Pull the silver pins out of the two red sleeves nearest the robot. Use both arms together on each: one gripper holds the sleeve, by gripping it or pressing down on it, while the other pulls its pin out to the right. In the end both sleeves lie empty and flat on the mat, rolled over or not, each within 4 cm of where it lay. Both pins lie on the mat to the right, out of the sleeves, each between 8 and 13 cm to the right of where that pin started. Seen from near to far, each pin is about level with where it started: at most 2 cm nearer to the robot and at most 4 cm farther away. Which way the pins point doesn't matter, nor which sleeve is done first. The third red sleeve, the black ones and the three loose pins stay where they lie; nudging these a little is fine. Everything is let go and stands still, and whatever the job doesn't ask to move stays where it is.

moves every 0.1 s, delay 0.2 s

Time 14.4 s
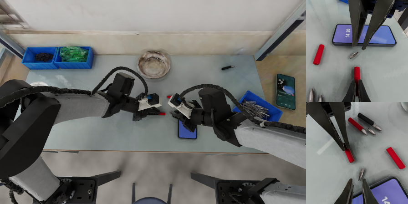C568 R522646295439573531549504587017 L506647298584554492495494400007

R496496511495519489500 L477476531507481496500
R499497510495519489500 L480476532508482496500
R502499509496517490500 L486476529509485495500
R504503507497513493500 L489476528509487495500
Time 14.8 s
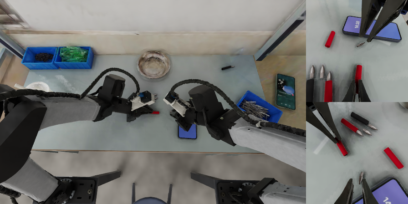C568 R519645297450580535560503580017 L498647301583555505511492401007

R503506505498509495500 L490477527509488496500
R502507505499506497500 L491476526509489496500
R499506505500503497500 L493477524509491497500
R498506504501502498500 L496480521509494497500
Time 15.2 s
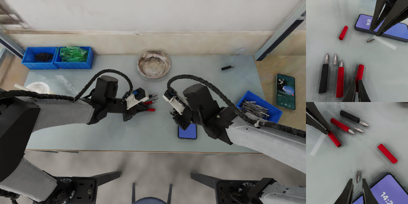C568 R521645298457583537567502574017 L494647304583555513521492403007

R497506504 L499483518509496497500
R497506504 L500484517509497497500
R497505504 L501486516509497496500
R497505504 L501488515508497497500
